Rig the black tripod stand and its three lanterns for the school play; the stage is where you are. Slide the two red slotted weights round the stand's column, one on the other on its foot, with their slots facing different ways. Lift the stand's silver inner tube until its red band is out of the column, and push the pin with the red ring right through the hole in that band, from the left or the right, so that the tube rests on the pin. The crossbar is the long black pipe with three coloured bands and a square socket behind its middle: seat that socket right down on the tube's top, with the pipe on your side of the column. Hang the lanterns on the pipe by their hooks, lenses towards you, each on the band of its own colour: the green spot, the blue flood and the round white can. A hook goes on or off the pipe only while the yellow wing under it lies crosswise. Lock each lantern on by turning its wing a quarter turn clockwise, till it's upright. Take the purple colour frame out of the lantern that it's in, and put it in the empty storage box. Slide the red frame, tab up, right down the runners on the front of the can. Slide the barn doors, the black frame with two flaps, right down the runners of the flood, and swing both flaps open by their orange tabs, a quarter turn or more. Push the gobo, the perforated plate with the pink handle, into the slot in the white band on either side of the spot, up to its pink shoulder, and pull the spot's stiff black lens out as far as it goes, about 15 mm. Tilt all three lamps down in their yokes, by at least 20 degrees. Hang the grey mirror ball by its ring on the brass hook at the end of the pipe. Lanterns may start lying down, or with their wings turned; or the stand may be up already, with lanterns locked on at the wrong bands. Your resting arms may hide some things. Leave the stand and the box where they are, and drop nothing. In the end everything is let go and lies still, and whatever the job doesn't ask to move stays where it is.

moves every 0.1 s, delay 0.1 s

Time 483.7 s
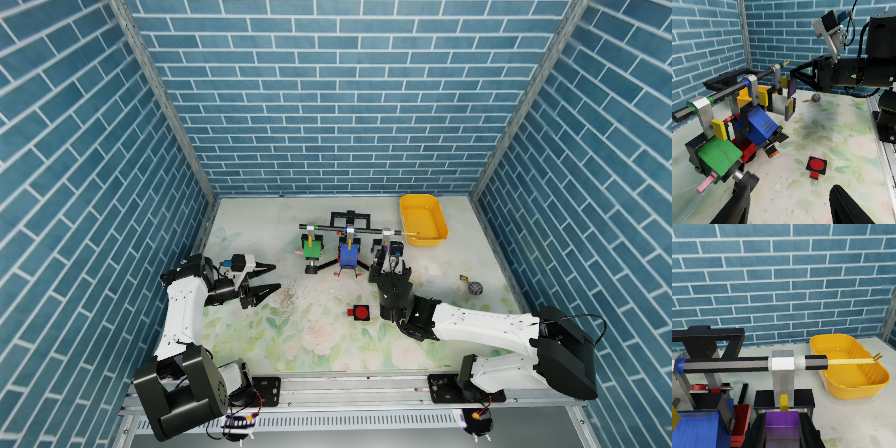C550 R539661360507508599600501493022 L465660336594511533533500406055

R516506475496502501500
R540506483492504504500
R556511490489504506500
R571516497483504507500
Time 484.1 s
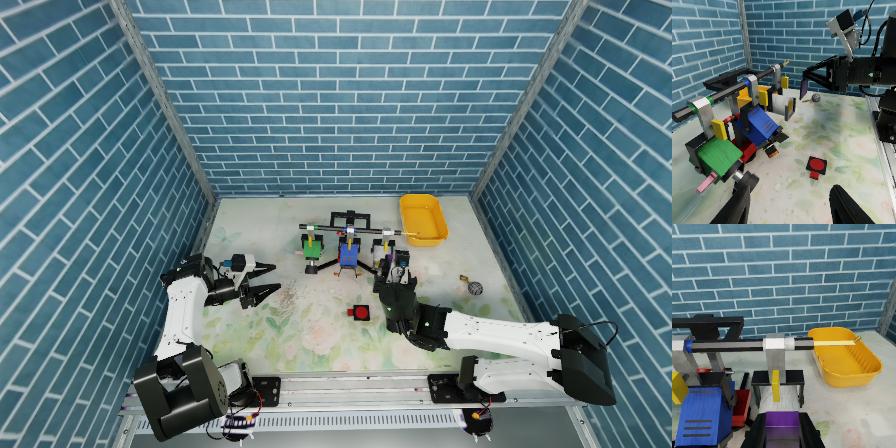C550 R543661353506512599600504493022 L465660336594511533533500406055

R578522502478502508500
R569525506475500508500
R557528508472497508500
R539527517470494509500
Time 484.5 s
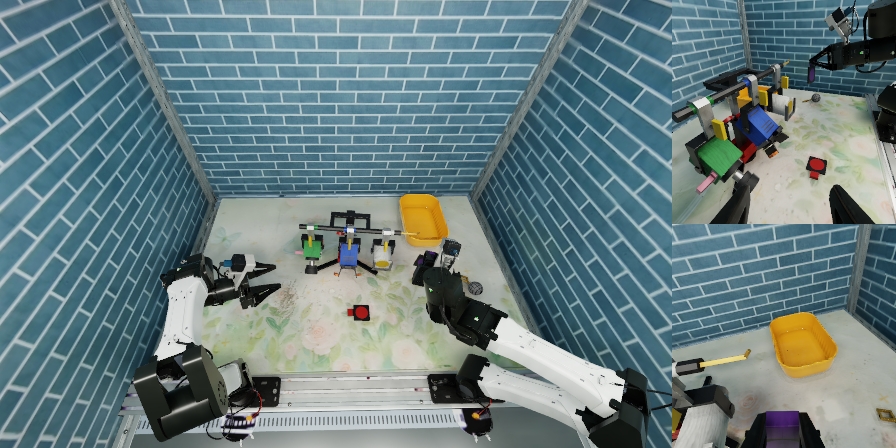C550 R571661356515526595597513481022 L465660336594511533533500406055

R530520525470492512500
R520518542470491516500
R514520555469491519500
R504523566471491520500
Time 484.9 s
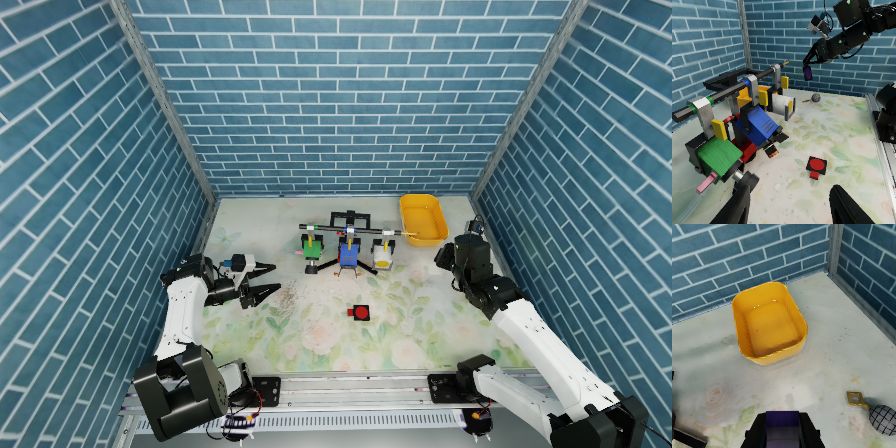C550 R588667367516554583594517471022 L465660336594511533533500406055

R498523569474492520500
R495522568478493518500
R496520568481496516500
R500522564482498514500
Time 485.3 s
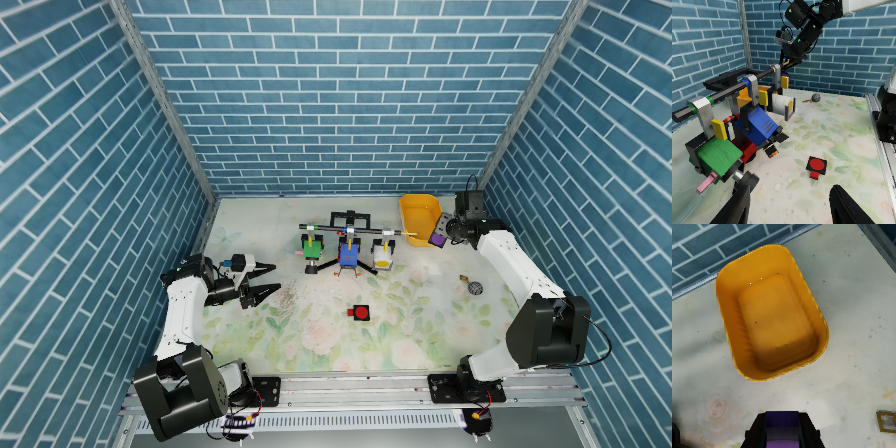C550 R590676392503576564592523468021 L465660336594511533533500406055

R503526559483499513500
R504525546484500511500
R504523536486501510500
R502520523487501509500
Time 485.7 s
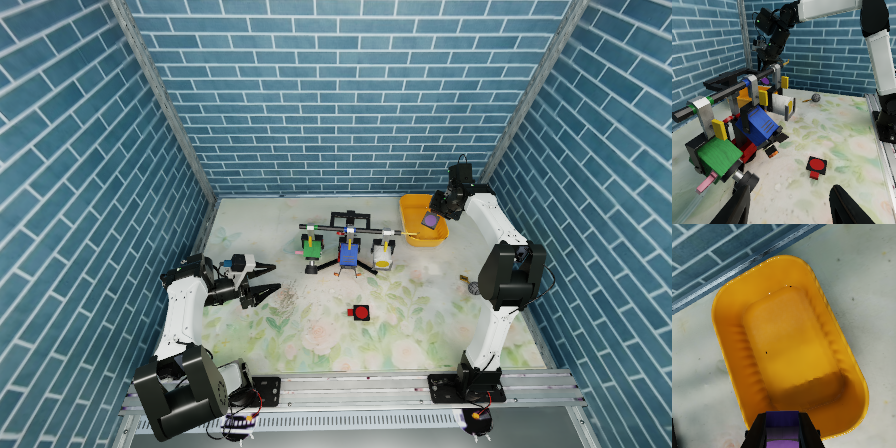C550 R591683416496584554590527465021 L465660336594511533533500406055

R502517516489501508500
R502515508490501507500
R503513503491502506500
R502511499492502505500
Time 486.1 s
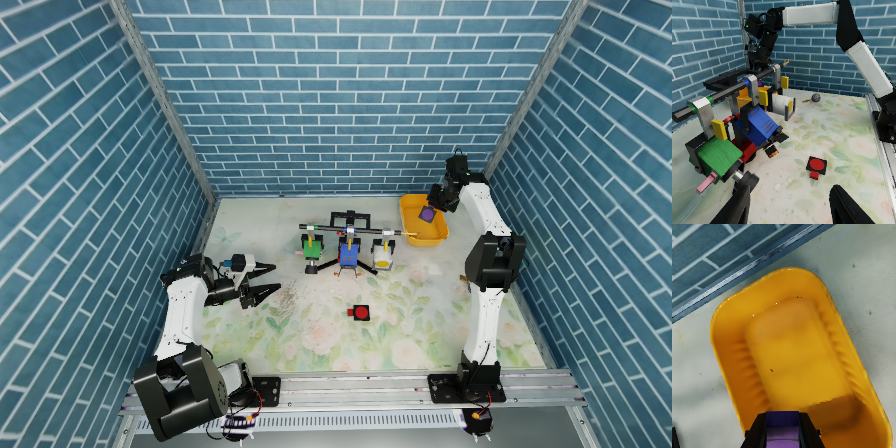C550 R592686425493587549589528464021 L465660336594511533533500406055

R502510497493502505500
R502509495494502504500
R502508494494502504500
R502507495495502504500
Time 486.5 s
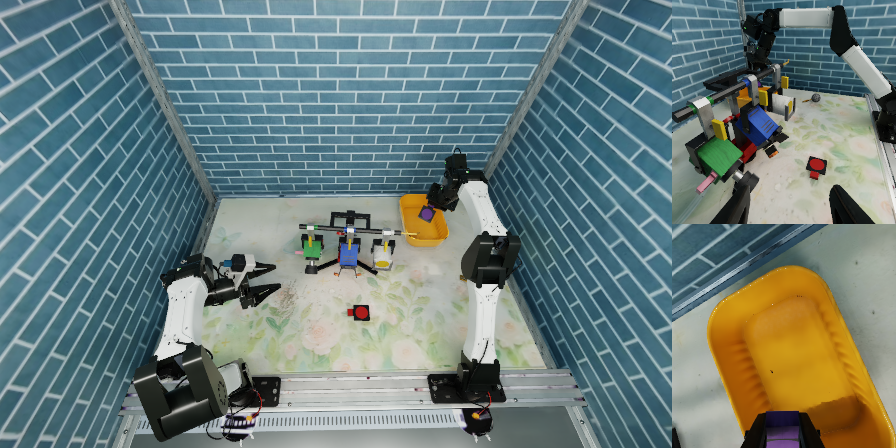C550 R592687425492588547589528463021 L465660336594511533533500406055

R503506496496502504500
R502507496496502504500
R502507496496502503500
R502507496496502503500
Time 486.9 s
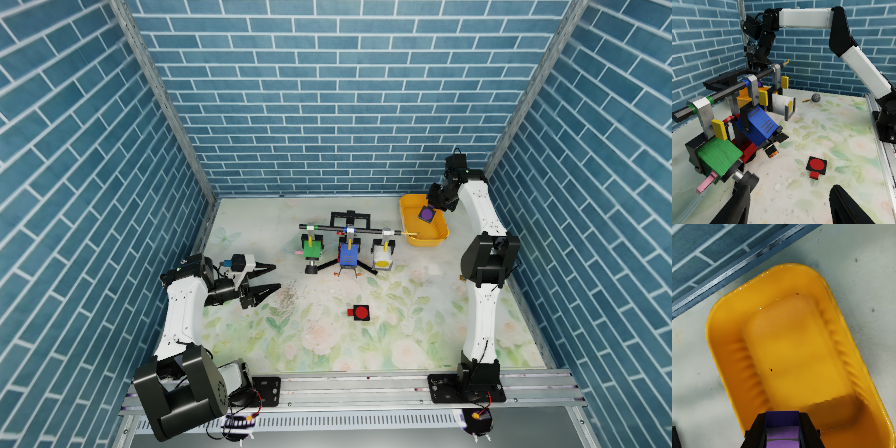C550 R592687425492589546589528463021 L465660336594511533533500406055

R503507497497502503500
R503506497497502503500
R502506497497502503500
R503506497497502503500
R503507497497502503500
R503506497497502503500
R502513500497502503500
R502520503497502503500
R502532507497502503500
R502543510496502503500
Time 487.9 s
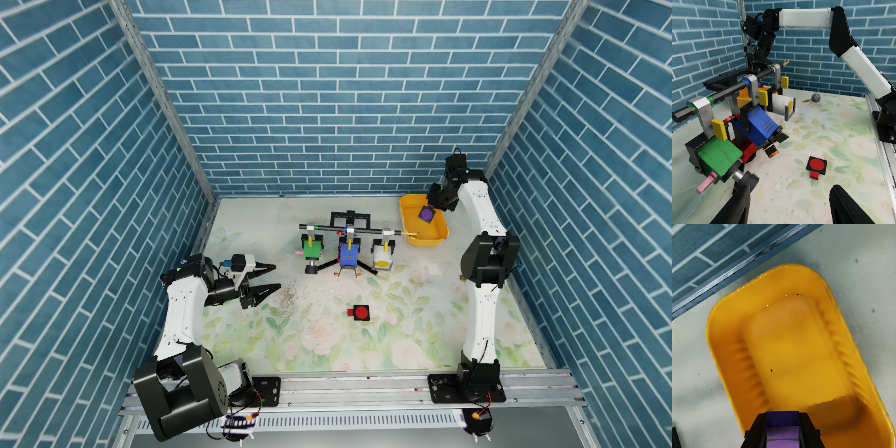C550 R592688426492588546589528463021 L465660336594511533533500406055

R502539507496502503500
R502534507497502503500
R502528506498502503500
R502525507499502503500
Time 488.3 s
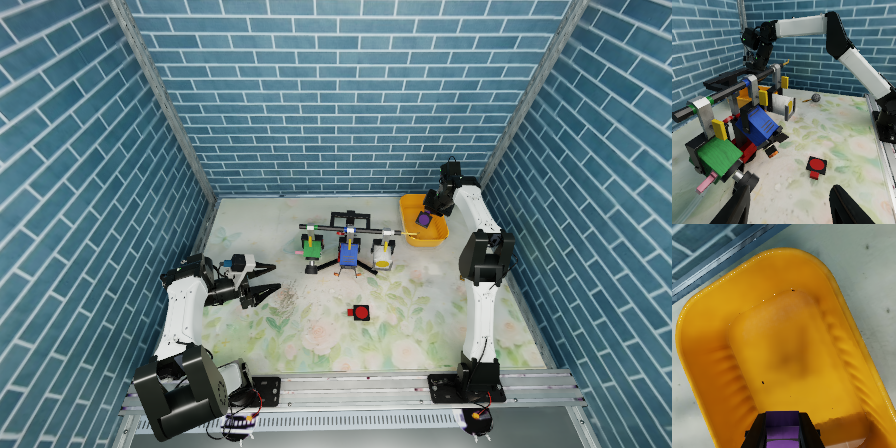C550 R592698428492589544589527462021 L465660336594511533533500406055

R502528505498502503500
R502526502497502503500
R501524501497502503500
R501522501498502503500
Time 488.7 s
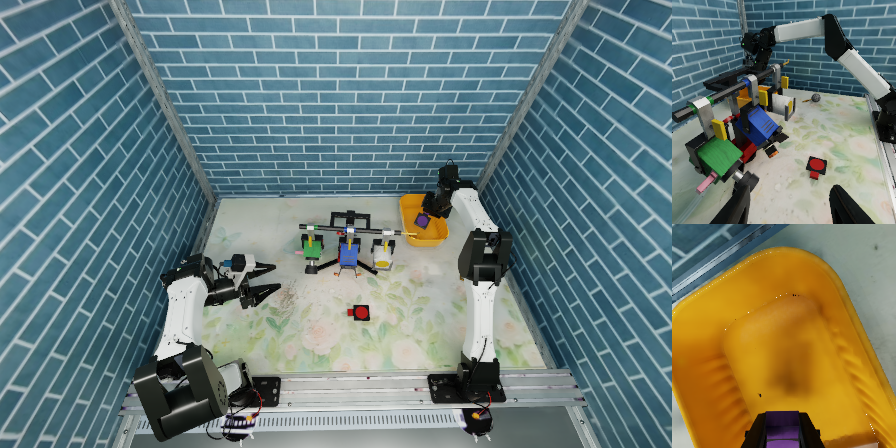C550 R592702430492589545589527462021 L465660336594511533533500406055

R501521500498502503500
R501520499497502503500
R501517500498502503500
R501517501498502503500
